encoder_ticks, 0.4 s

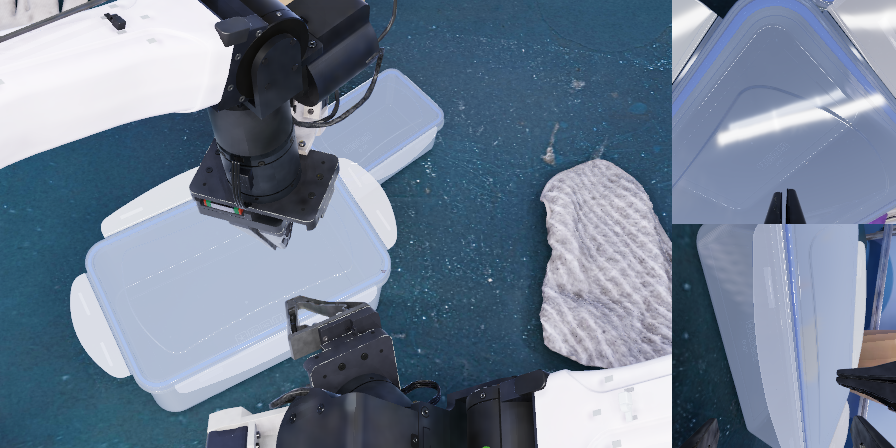R joints 92 84 34 3 43 -46, 126 21 90, 70 46 -55, 53 18 83, 75. L joints -45 105 83 -66 5 -23, 228 51 100, -5 -6 -100, -30 -95 8, 0. Camera -129 -3 731, 50 1 -86, 2 -100 0
3095,3006,2431,2087,2535,1527,75,1535,3242,2992,1300,2104,1791,0

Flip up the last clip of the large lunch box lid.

3128,3081,2426,2213,2650,1451,76,1539,3275,2966,1304,2070,1781,0
